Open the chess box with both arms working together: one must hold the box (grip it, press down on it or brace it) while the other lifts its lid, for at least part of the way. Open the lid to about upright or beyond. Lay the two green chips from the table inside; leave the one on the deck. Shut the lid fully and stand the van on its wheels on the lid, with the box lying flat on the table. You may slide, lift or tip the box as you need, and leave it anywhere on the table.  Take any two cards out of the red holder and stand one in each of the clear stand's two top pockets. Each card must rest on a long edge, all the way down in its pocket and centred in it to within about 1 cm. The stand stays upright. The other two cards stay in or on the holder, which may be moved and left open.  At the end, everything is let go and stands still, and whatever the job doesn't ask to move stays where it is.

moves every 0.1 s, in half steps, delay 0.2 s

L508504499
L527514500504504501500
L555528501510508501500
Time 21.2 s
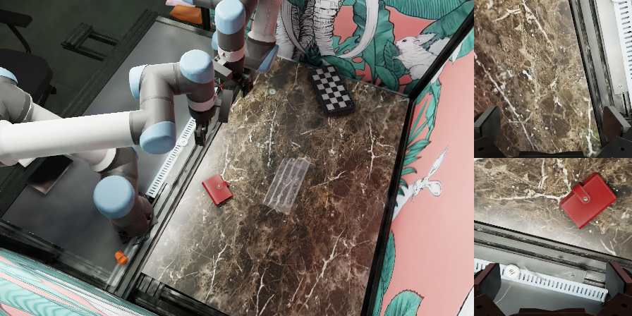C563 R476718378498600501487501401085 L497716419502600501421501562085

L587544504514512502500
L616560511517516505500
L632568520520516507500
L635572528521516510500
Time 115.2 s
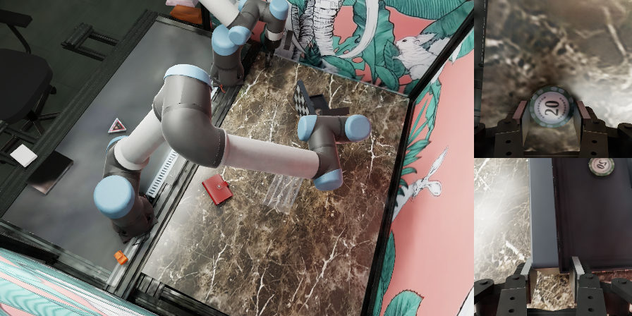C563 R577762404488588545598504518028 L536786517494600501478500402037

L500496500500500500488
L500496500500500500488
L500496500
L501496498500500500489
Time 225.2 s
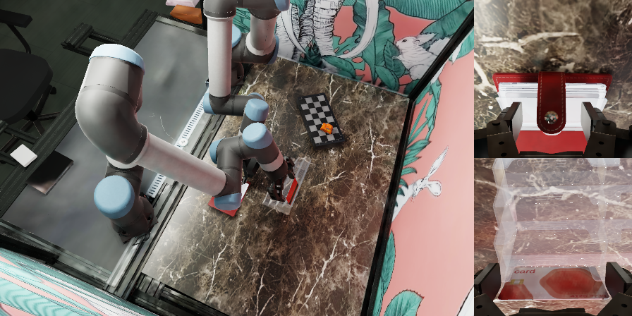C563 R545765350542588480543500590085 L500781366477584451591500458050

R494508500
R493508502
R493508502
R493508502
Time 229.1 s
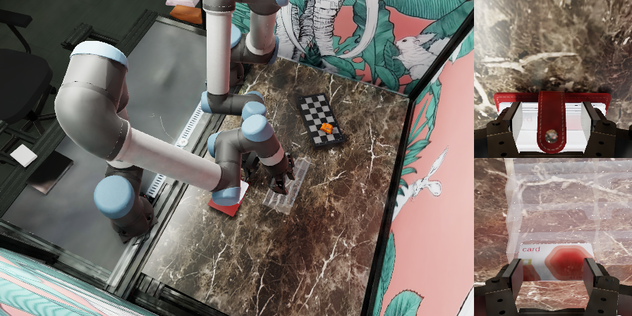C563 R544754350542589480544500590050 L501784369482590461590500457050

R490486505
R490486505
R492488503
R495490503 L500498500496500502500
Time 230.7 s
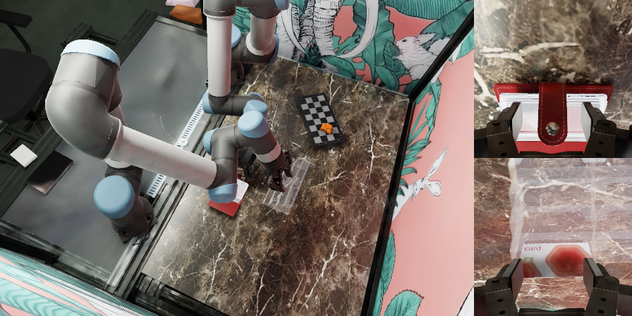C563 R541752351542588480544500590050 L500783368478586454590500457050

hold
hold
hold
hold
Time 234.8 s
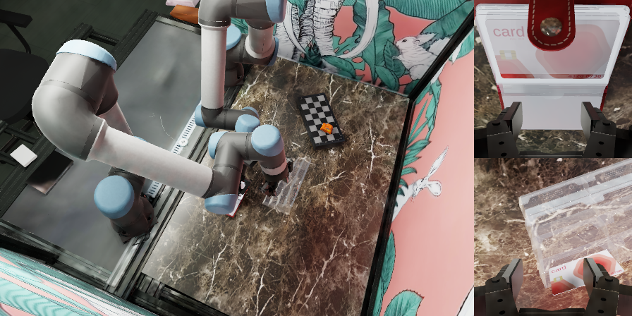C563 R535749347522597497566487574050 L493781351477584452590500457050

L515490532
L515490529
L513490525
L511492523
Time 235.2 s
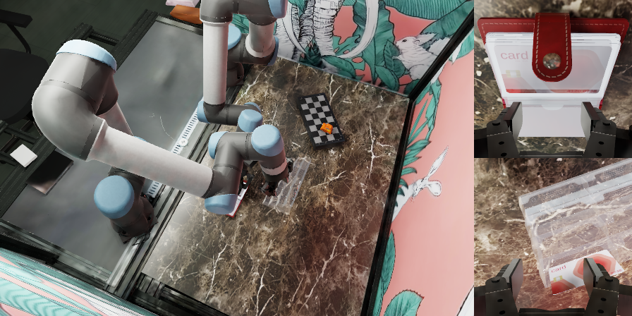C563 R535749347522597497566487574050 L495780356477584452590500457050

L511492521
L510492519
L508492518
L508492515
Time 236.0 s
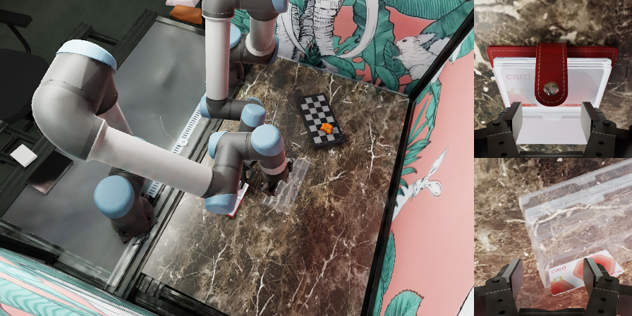C563 R535749347522597497566487574050 L497780361477584452590500457050

L505492510
L503492508
L503492508
L503494505
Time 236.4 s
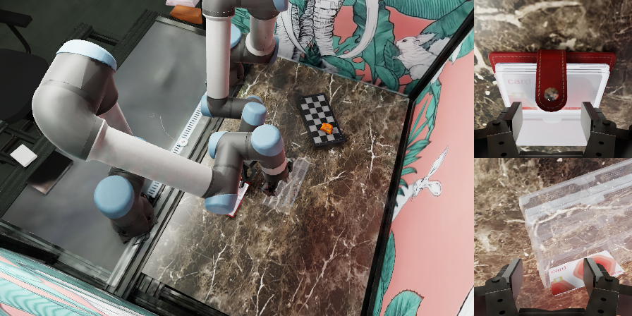C563 R535749347522597497566487574050 L498780362477584452590500457050

L503494505
L503494505
L503492505
L503492505
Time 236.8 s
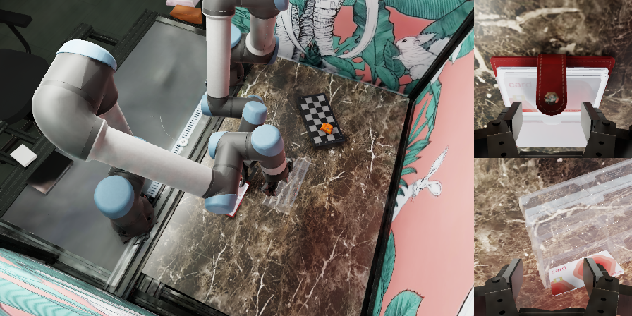C563 R535750347522597497566487574050 L498780363477584452590500457050

L503492505
L503492505
L503494505
L502494504
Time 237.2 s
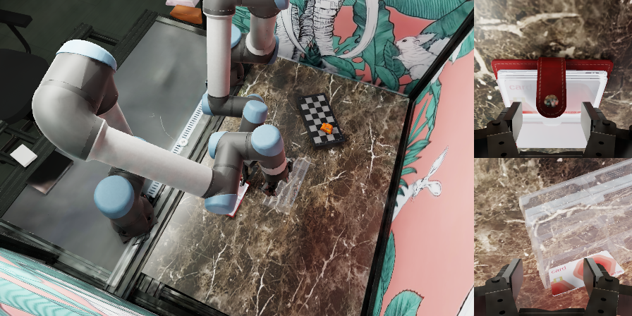C563 R535750347522597497566487574050 L499780364477584452590500457050

L500494503
L502494501
L500492500
L500494500
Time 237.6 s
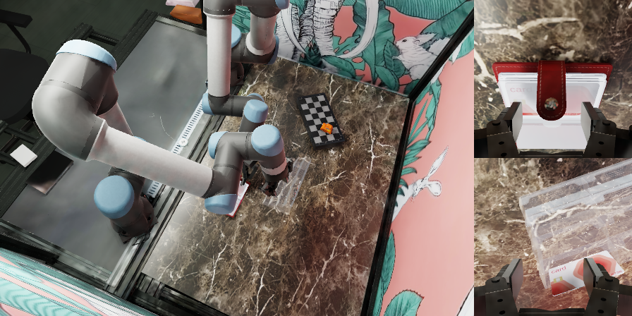C563 R535750347522597497566487574050 L499780365477584452590500457050

L500494500
hold
hold
hold
hold
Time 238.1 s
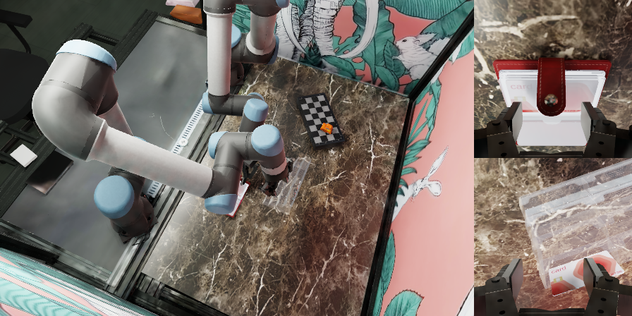C563 R535750347522597497566487574050 L499779365477584451590500457050

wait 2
R488510495506506502500
R457536486522524508500
R411572480542552516500
R363606481567584524500
R324626495589614532500
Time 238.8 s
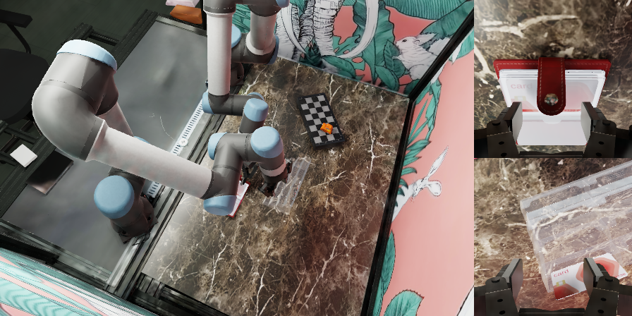C563 R533751346521598500568486572050 L499779365477584451590500457050

R305628516603638537500
R310614541612650539500
R334590562612648539500
R371564568600634534500
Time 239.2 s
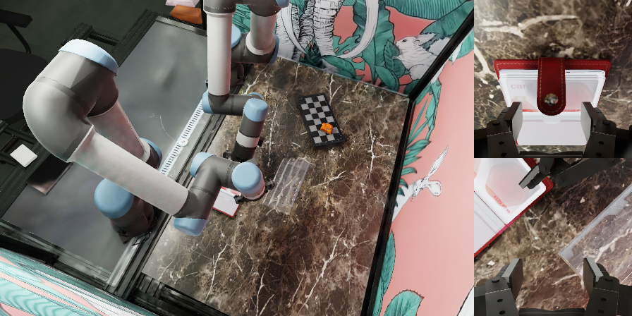C563 R514766345514596525593479531050 L499779365477584451590500457050

R410540560580604527500
R447520542554570518500
R473510524532542509500
R487504512517522505500
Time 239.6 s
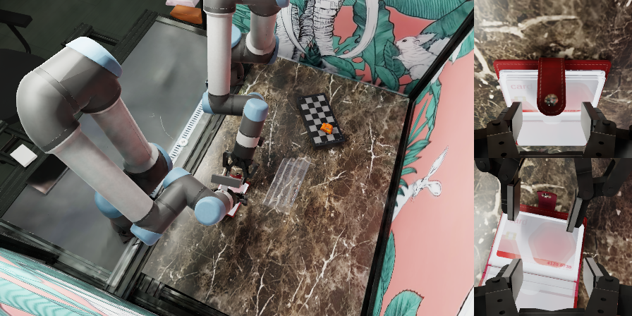C563 R497775352522582553595493470050 L499779365477584451590500457050

R496500505507510501500
R499500502
hold
hold
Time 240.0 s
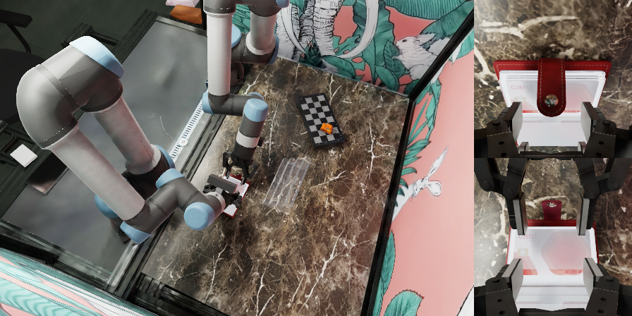C563 R494776355527577558591500458050 L499779365477584451590500457050

hold
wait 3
R502510504499500502500 L500506500
R504520511496500502500 L500512500
R505530518495498503500 L502516501
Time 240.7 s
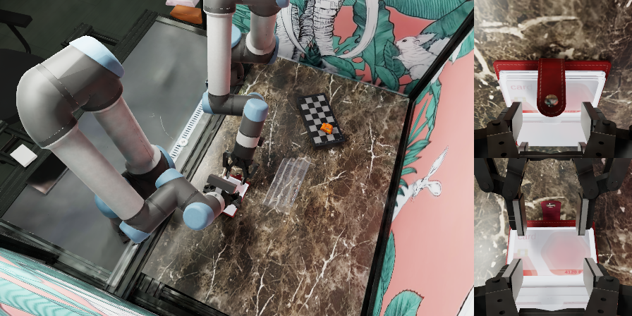C563 R494776355528577558590500457050 L499779365477584451590500457050

R504530520493498505500 L502518501
R504530522495498503500 L502518504
R506530521 L502518504
R503526518 L502516504
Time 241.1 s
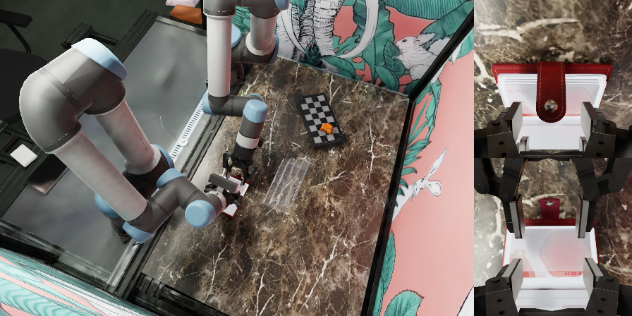C563 R495778356527578556590499457050 L499780365477584451590500457050

R501522514 L502514504
R499518510 L502512504
R498514509 L502512504
R496512507 L503510503
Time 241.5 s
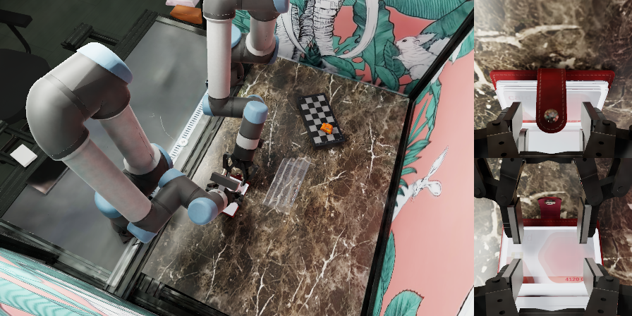C563 R496781358527579555590499457050 L499782365477584451590500457050

R495512506 L502506501
R495510506 L502504501
R495510503 L502504504
R493510502 L502504504
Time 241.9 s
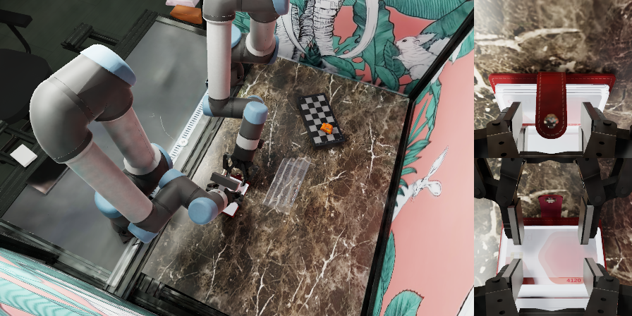C563 R496783358527579555590499457050 L499783365477584451590500457050

R494510500 L502504504
R493508499 L502504504
R493510496 L502504504
R491510495 L502504504
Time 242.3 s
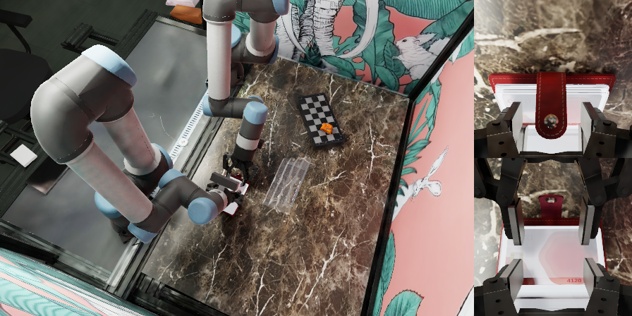C563 R496783358527579555590499457050 L499783365477584451590500457050

R490510494 L500504503
R489510491 L500504503
R489510491 L500504503
R488508492 L500504503
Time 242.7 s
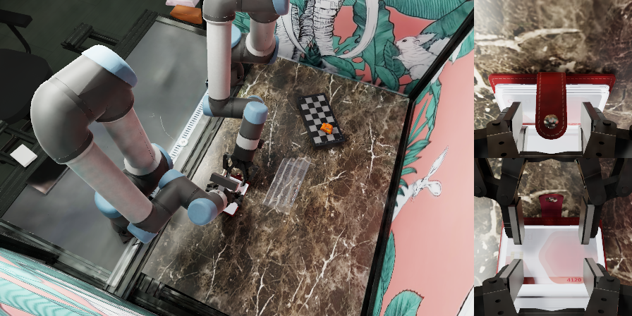C563 R496783358527578556591499458050 L499783365477584451590500457050

R490506494 L500504503
R490506494 L500504503
R490506494 L502504504
R491502492 L502504504
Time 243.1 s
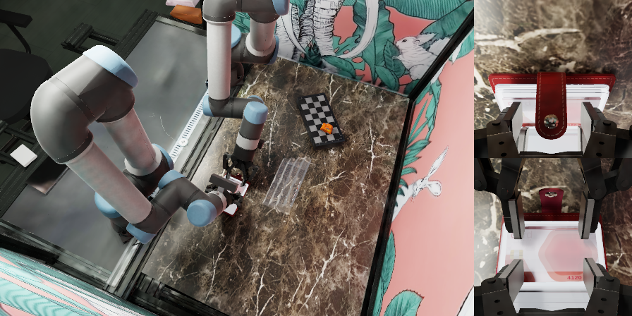C563 R495783357527578556591499458050 L499783365477584451590500457050

R491498489 L502504504
R494494492 L500504503
R497490495 L500504503
R503490505 L502504504
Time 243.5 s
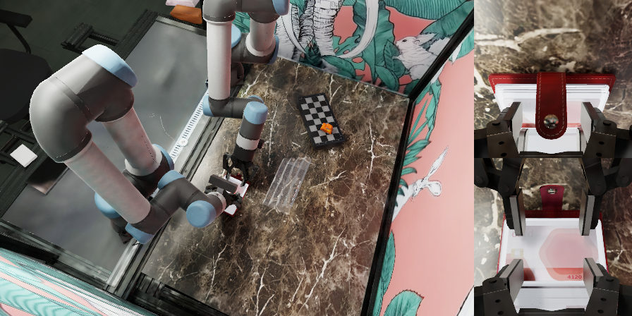C563 R495783356527579556591499458050 L499783365477584451590500457050

R507492514 L502504504
R510498516 L502504504
R510502516 L500504503
R505506512 L500504503
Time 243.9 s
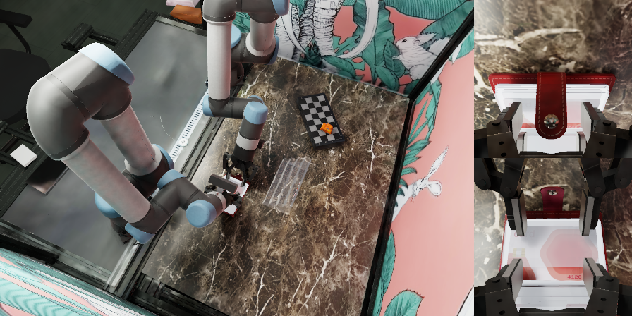C563 R495782356526579556590500457050 L499783365477584451590500457050

R503508508 L502504504
R499508507 L502504504
R498508506 L502504504
R496508505 L500504503
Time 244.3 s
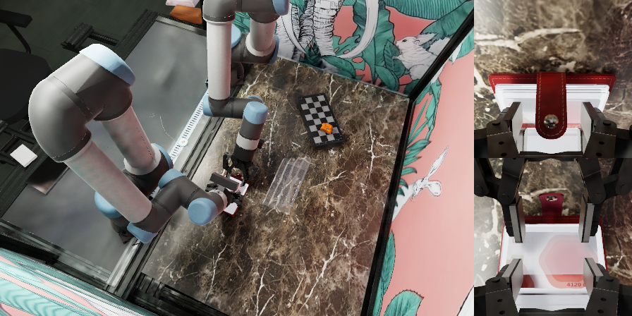C563 R496782358527579555590499457050 L499783365477584451590500457050

R496508505 L500504503
R496508502 L502504504
R494508500 L500504503
R493508499 L500504503
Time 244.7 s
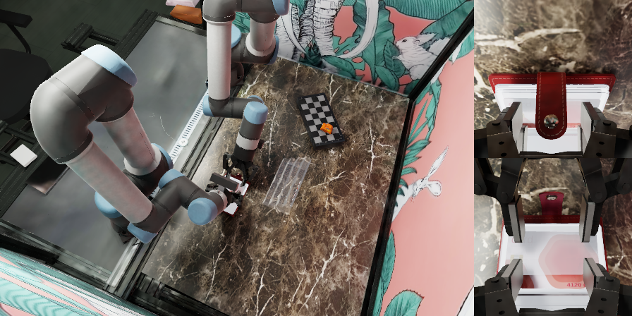C563 R496783358527579555590499457050 L499783365477584451590500457050

R493506496 L500504503
R491506495 L500504503
R491506492 L500504503
R489506491 L500504503
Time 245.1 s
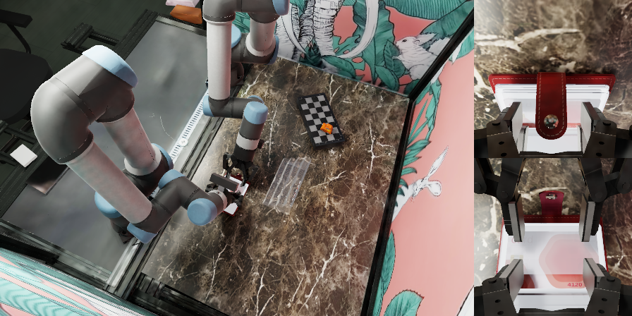C563 R496783358527579555591499457050 L499783365477584451590500457050

R489506491 L500504503
R489506491 L500504503
R488506489 L500504503
R488506489 L500504503
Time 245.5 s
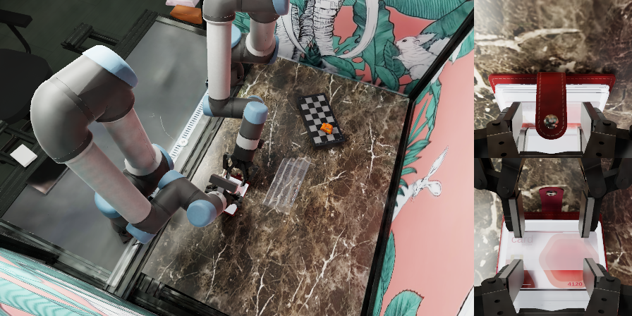C563 R495783357527579556591499458050 L499783365477584451590500457050

R488506489 L500504503
R488506489 L500504503
R488506489 L500504503
R491502489 L500504503
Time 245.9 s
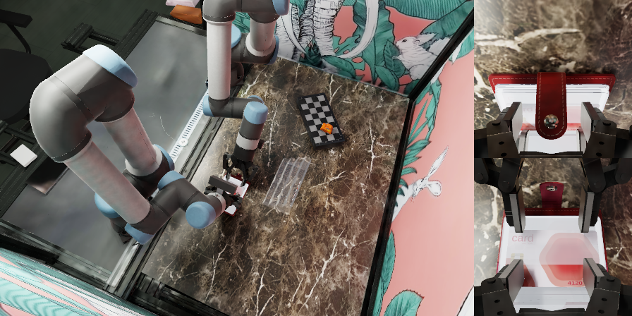C563 R495783356527578556591499458050 L499783365477584451590500457050

R491500489 L500504503
R492498491 L500504503
R494496492 L500504503
R497494492 L502504504
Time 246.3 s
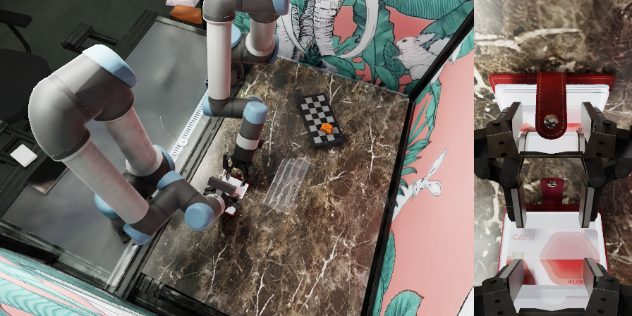C563 R494783355527578556591499458050 L499783365477584451590500457050

R498492493 L500504503
R500490494 L500504503
R500490494 L500504503
R501490496 L500504503
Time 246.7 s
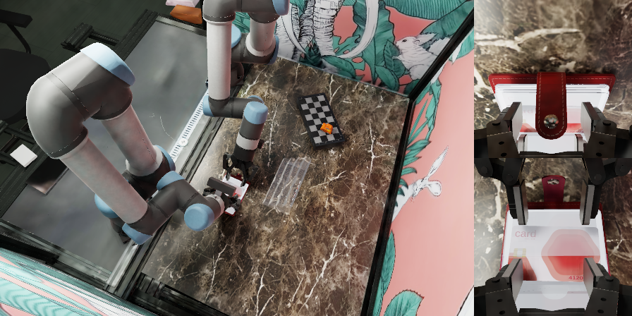C563 R493782354526579556591500458050 L499783365477584451590500457050

R500492497 L500504503
R501496498502500501535 L502504504
R503498500503500500535 L500504503
R504500501503500500535 L500504503
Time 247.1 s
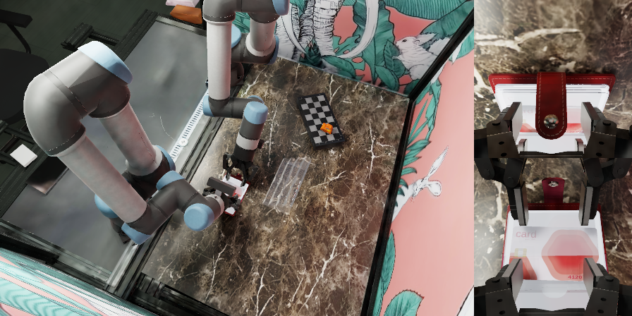C563 R493781354526579556591500458050 L499783365477584451590500457050

R506502502504500498535 L500504503
R506504505504500498523 L502504504
R506504505504500498509 L502504504
R506504505 L500504503
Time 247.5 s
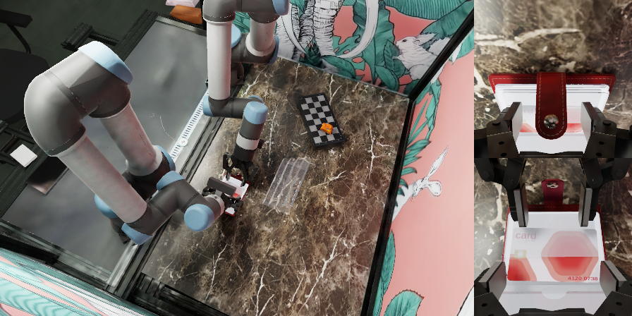C563 R493781354526578556590500457081 L499783365477584451590500457050

R505506507 L500504503
R503504505 L500504503
R500504506 L500504503
R500502506 L502504504
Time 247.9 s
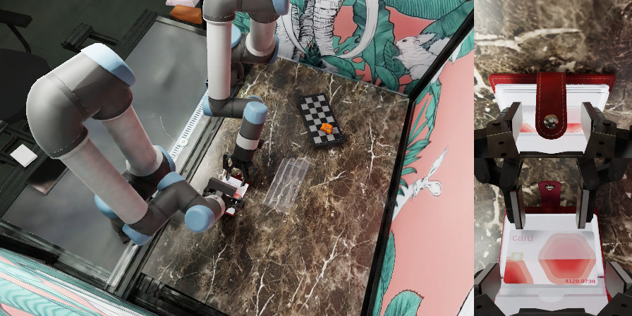C563 R494782354527577557590500457085 L499783365477584451590500457050

R499502504 L500504503
R499502504 L500504503
R499502504 L500504503
L500504503
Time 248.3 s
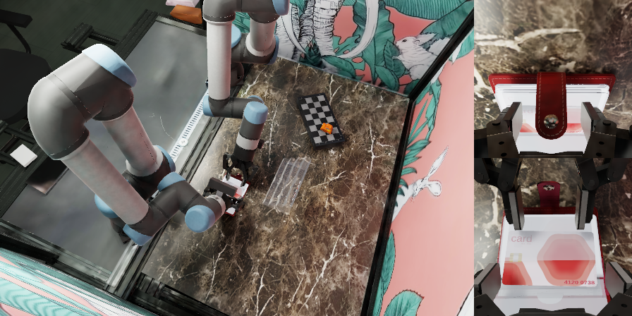C563 R495782354527577557590500457085 L499783365477584451590500457050

L500504503
L500504503
L500504503
L500504503
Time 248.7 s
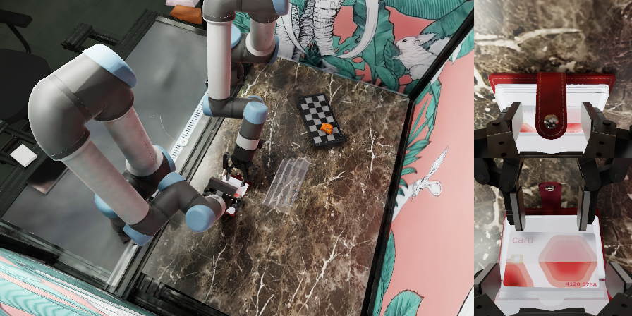C563 R494782355527577558590501457085 L499783365477584451590500457050

L500504503
L500504503
L500504503
R506504502505502507500 L500504503
R512508505508506512500 L500504503
R510514504508506512500 L500504503
R510516504505504510500 L500504503
R507516501503502505500 L500504503
R506514500 L500504503
R503510500 L500504503
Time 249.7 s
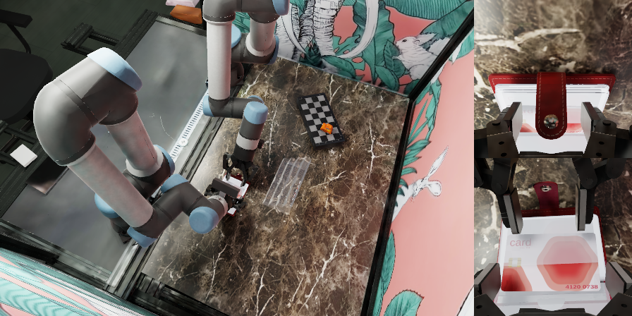C563 R495784355524577560589506456085 L499783365477584451590500457050

R500506500 L500504503
R496504502 L500504503
R492502503 L500504503
R490500505 L500504503
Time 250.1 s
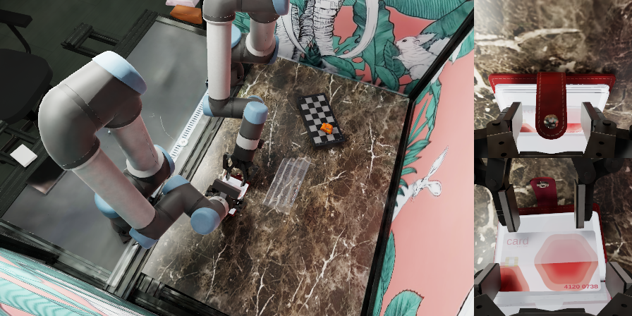C563 R496785356524576560589507456085 L499783365477584451590500457050

R489500504 L500504503
R492500503 L500504503
R494500500 L502504504
R496502499498500496500 L500504503
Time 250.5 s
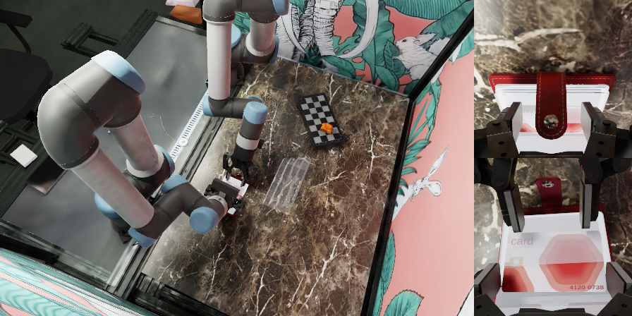C563 R494785356524576560589507456085 L499783365477584451590500457050

R497504500495500493500 L500504503
R497504500495500490500 L500504503
R497504500494500489500 L502504504
R498504499495500490500 L502504504
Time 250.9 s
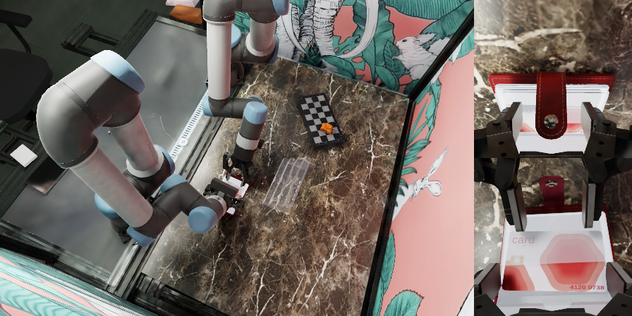C563 R494785356525577559590505456085 L499783365477584451590500457050

R498504499497500492500 L502504504
R501502498 L503504503
L503504503
R503500497 L503504503
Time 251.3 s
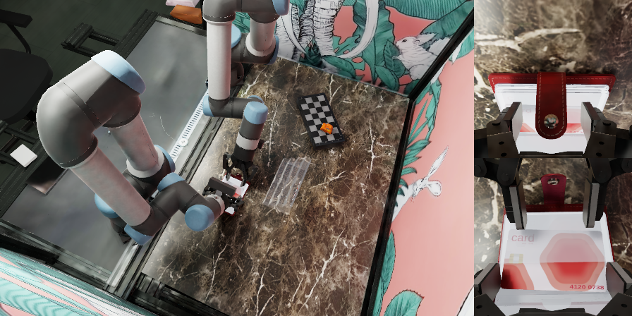C563 R494786356528577558590501456085 L499783365477584451590500457050

R504498495 L503504503
R502498494 L502504501
R502498494 L502504501
R502498491500502500494 L502504501
R501496490500502500494 L502504501
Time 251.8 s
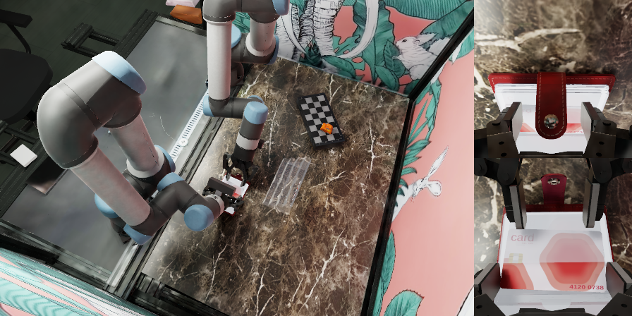C563 R494786356529577558590500456085 L499783365477584451590500457050

R501496490500502500487 L502504501
R499496489500500500487 L502504501
R496496483500500500481 L502504501
R494496479500500500481 L502504501
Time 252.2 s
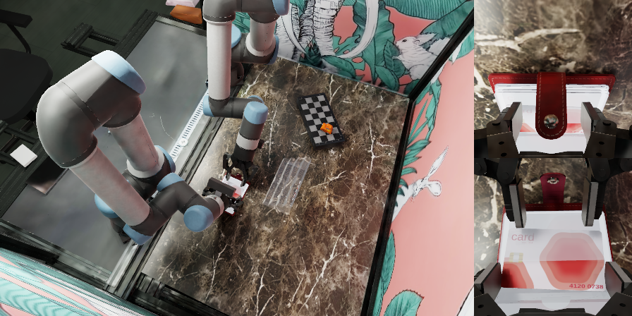C563 R494786356529576558590500455082 L499783365477584451590500457050

R491496468500500500481 L502504504
R486494461 L502504504
R486494461 L502504504
R484494457 L502504504
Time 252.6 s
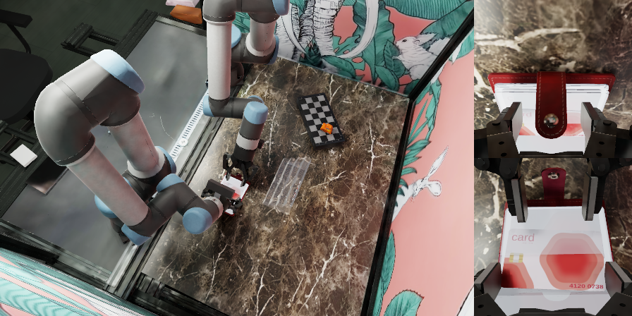C563 R493785354528576558590501456082 L499783365477584451590500457050

R484494454 L502504504
R487494460 L502504504
R488484465 L503496505
R491474471 L505488507
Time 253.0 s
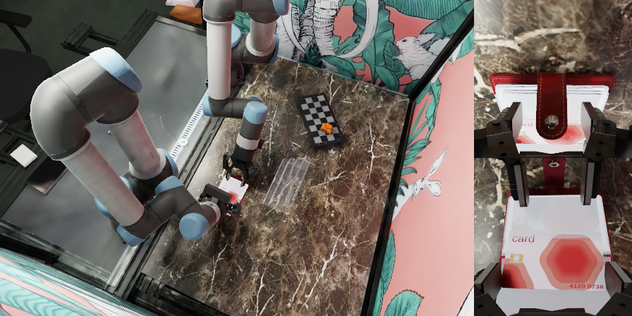C563 R491785350528576558590501456082 L499783365477584451590500457050

R493468475 L503484508
R499460483496500499490 L507480514
R505456488496498499490 L508476515
R509454492494496498490 L510476519
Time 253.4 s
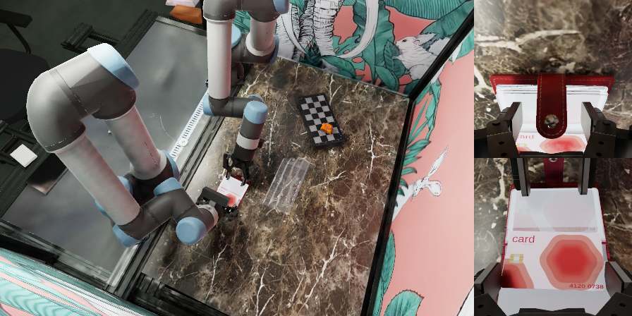C563 R489783347528576558590501456082 L499782366477584451590500457050

R511452496494494498490 L511476521
R513450498494494498490 L510474522
R513450501491492498490 L511474523
R513450501491492498490 L511474523
